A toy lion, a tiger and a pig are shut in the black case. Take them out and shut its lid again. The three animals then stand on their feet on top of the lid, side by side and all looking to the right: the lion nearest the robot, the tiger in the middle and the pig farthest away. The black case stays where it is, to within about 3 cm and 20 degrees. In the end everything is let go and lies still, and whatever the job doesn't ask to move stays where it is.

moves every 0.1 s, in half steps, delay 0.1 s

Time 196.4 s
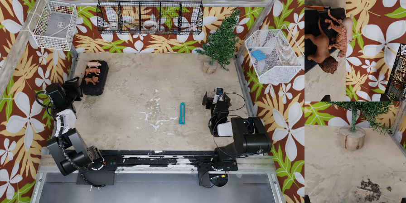C561 R589717385518522596598489484091 L404694388509535593497407535045

hold
hold
hold
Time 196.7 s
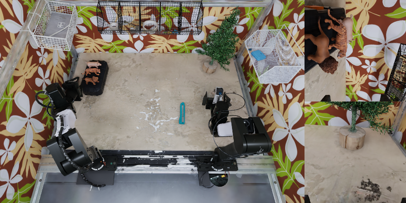C561 R589717385518522596598489484091 L404694388509535593497407535045

done
